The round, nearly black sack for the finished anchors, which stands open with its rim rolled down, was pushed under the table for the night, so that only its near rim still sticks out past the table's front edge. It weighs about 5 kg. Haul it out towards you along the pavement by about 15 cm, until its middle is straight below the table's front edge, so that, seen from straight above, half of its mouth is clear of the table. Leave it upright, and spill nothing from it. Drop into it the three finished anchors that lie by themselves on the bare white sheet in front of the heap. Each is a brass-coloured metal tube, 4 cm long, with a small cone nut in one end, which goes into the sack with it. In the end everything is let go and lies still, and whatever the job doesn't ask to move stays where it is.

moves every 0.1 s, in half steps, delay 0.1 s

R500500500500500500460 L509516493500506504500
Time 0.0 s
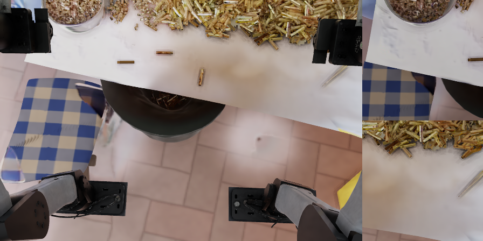C577 R570638318504587548600499493092 L430639325500588547600500498092

R500500500500500500460 L518530484501512510500
R500500500500500500465 L533548472504520516500
R500500500500500500483 L538550461509524521500
R500500500500500500493 L537552457509524523500
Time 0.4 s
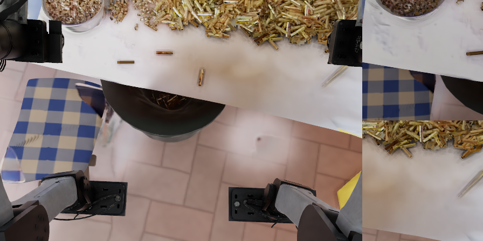C577 R570638318504587548600499493040 L435646323501588547600504492092

L535554460507524525500
L534558464507524525500
L532560464505524526500
L530560464507524525500
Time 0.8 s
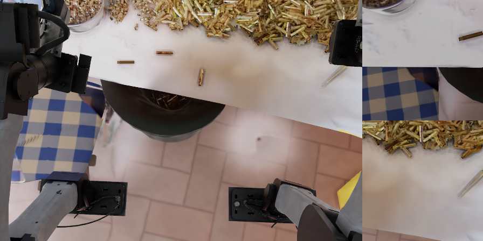C577 R570638318504587548600499493037 L443657316498587550596515477092

L530560468507524525500
L528560468507522525500
L529560470509520525500
L527562473509518525500
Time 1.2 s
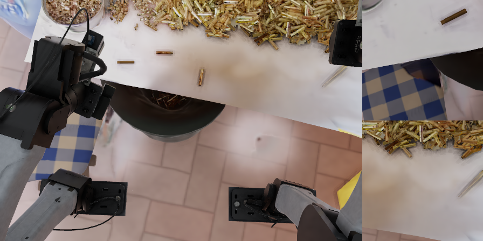C577 R570638318504587548600499493037 L451670310497585552587528459092

L525560475511516523500
R490510501 L525560477511516523500
R480518502 L525560477511516523500
R474522501500502500500 L526558479511516523500
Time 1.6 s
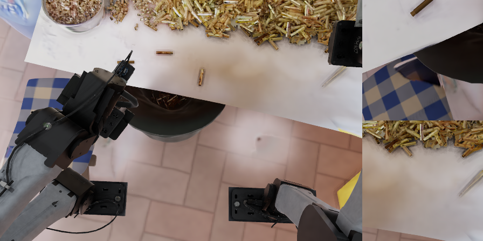C577 R569640318503588547600499494037 L458682304494584555575540447092

R460528501 L526560483513514523500
R448536500502506500500 L526564485513514523500
R443544499500508500500 L526566485511514523500
R446548500500512500500 L524564485511516521500
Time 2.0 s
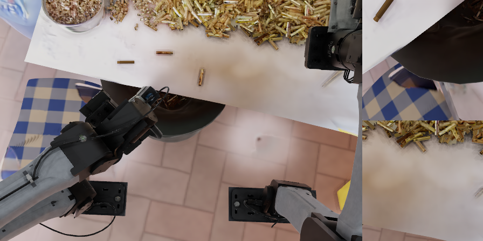C577 R562647319502589545600500496037 L464692301493581558564549440092

R448550500500514500500 L527564487513516521500
R449548498502514500500 L527564487511518521500
R450548500502514500500 L525568489511518523500
R450548502502514500500 L525568491511520523500
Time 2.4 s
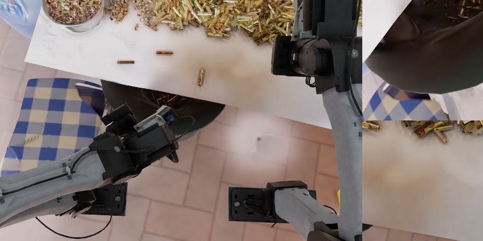C577 R551657319503590543600500495037 L471704298492578562550557434092

R452548502502514500500 L523568491511520523500
R452552504502514500500 L522568495509520523500
R452556504500512498500 L522568499509522525500
R452558506498512498500 L520570500509524527500
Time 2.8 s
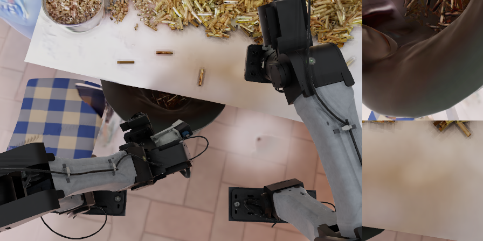C577 R540668320503591542600500493037 L479719296493575565535563431092

R452562506498512498500 L519570504509526529500
R452564506498512500500 L517572508509528529500
R454564505498512500500 L516570512509528529500
R454566505498512498500 L515568520507524525500
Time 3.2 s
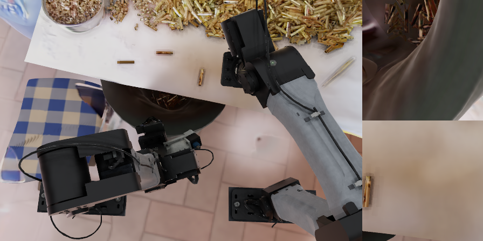C577 R531679321504592540600500491037 L483733297493572569518568429092

R454566505498512498500 L517566528507518521500
R458562503500510498500 L524560531506514515500
R472542503500510498500 L515540528505508511500
R478534503502508498500 L508530529503506510500
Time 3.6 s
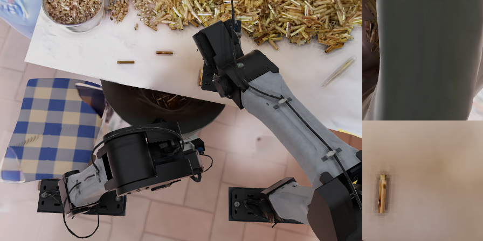C577 R524688321505593538599500488037 L485743299494571570508570429092

R481530506502508500500 L508526531505504505500
R480532502 L506526532
R484530502 L503524526
R486524502 L503520524
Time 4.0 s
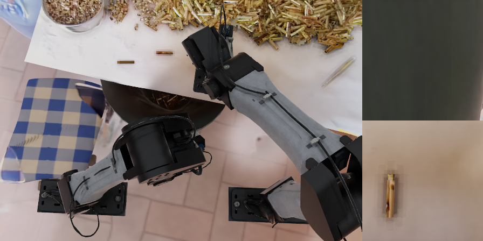C577 R521694321505593537599500486037 L486748303493570571506571430092

R488520503 L506516519
R490518503 L506514517
R490516503 L508514515
R490516501 L506516515
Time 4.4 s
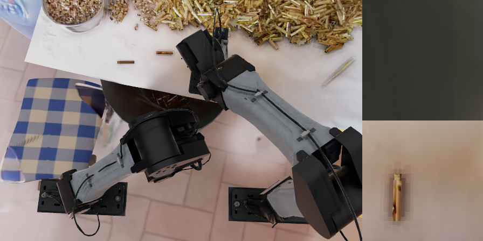C577 R519697322505593537599500485037 L486751306493570571505572430092

R492516501 L506516515
R494512501 L505512511
R498506502 L507508507
L508504503
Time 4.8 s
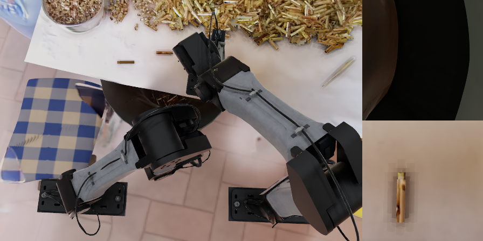C577 R517699321505593537599500485037 L486753307492569572504572431092

L508504503
L508504503
L508504503
L506504503
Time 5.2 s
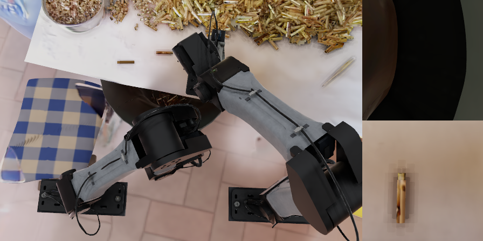C577 R517699322506593537599500485037 L486753308493570572504572431092

hold
hold
hold
hold
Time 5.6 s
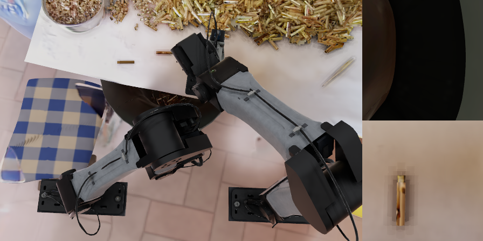C577 R517699322507592538599499484037 L487753308493570571504572430092

hold
hold
R495504507498502500500 L498500500500500500460
R489506513 L498500500500500500460
R484508522 L498496502502498500460
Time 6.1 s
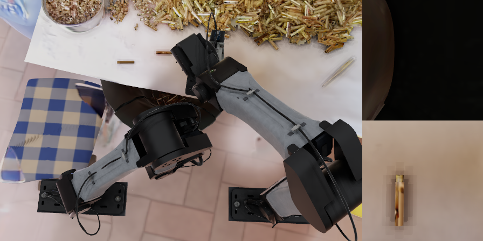C577 R518700322508593537599498484037 L487755307494572569503569428070

R478500533 L497484510510496501460
R475496541507502505500 L494484499510496501460
R473494543507504505500 L490484487510496501460
R478498539507504505500 L485484478510494501490
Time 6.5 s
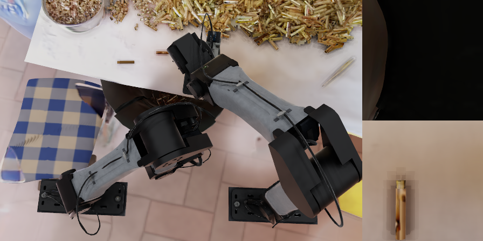C577 R516705324509593534599496483037 L487755307495573568503568427066

R480502539507504505500 L486484467510494499490
R484506536507504505500 L485484461508496499490
R488508534506504503500 L483484458508498499490
R492506531506502503500 L483486458506498499460
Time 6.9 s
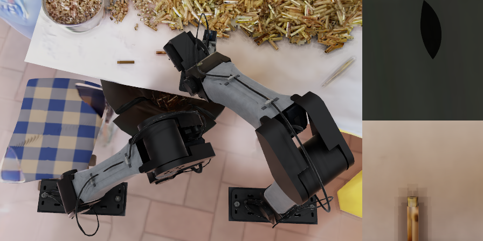C577 R514710327509593535598497482037 L486755302493571570504570429061

R495504527506502503500 L483486462504498498460
R500500500500500500500 L500500500500500500460
R500500500500500500500 L500500500500500500460
L499500510500502502460
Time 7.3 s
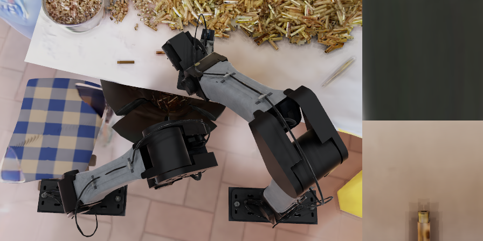C577 R513711328509593536598498482037 L486756300493572569504570428058

L497500508
L497500508
L497498506
L497498506
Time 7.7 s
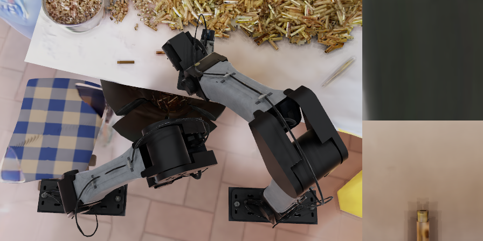C577 R513711328509593536598498482037 L486756301494572569503569428058

L497498506
R503502506 L497498506
R503506510 L496498504
R502512514502502502500 L496498504
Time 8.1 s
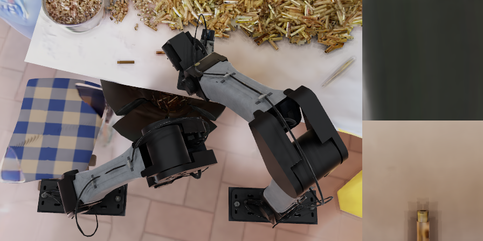C577 R513711328509593536598498482037 L486756301494573569502569427058

R502514514 L496496504
R504516514 L496496504
R507512509 L496496504
R507508507 L496496504
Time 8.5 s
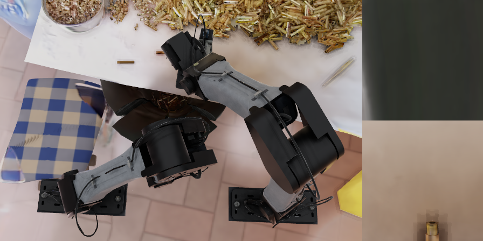C577 R512713330508592537598499482037 L486756301494573569502569427058

R507502505 L496496504
R507502505 L496496504
R507504505 L496496504
R507502505 L496496504
R504502504 L496496504
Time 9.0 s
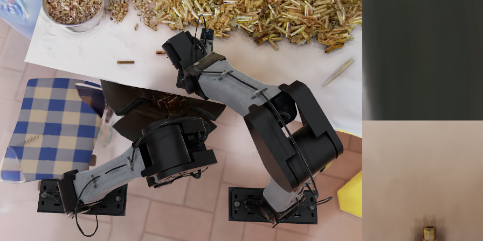C577 R513713330508592537598499481037 L486756301494573569502569427058

L496496504
L496496504
L496496504
L496496504
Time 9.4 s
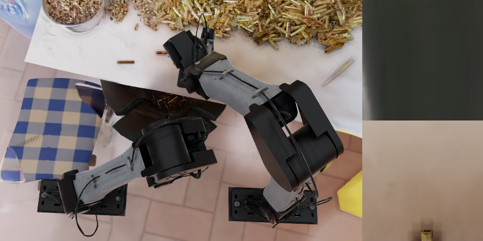C577 R513713331508592538598499482037 L486756301494573569502569427058

L496496504
L496496504
L496496504
R498502500500500500464 L496496498
R500502500500500500464 L493496495
R500502498498500500488 L493496491
